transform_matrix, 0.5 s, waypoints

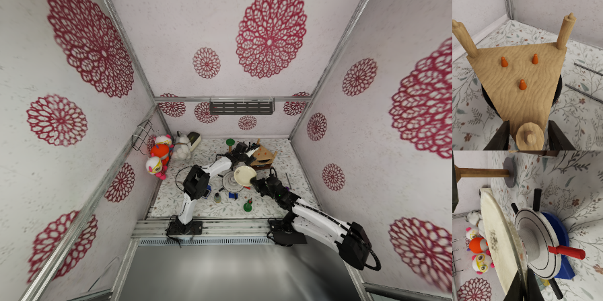R 229 -114 141, 65 54 -53, -41 -35 -85, 4. L 408 -137 173, 41 -74 -53, -87 -49 1, 40. Camera -129 58 897, 64 0 -77, -1 -100 -1
right matrix: 0.645 -0.405 0.648 0.229 -0.764 -0.345 0.545 -0.114 0.003 -0.846 -0.532 0.141; gripper: 0.004
left matrix: 0.264 -0.871 0.414 0.408 -0.455 -0.491 -0.743 -0.137 0.851 0.007 -0.525 0.173; gripper: 0.040

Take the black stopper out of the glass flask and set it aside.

right matrix: 0.646 -0.404 0.647 0.229 -0.763 -0.345 0.547 -0.114 0.002 -0.847 -0.531 0.141; gripper: 0.000
left matrix: 0.241 -0.871 0.427 0.392 -0.437 -0.490 -0.754 -0.110 0.867 -0.005 -0.499 0.206
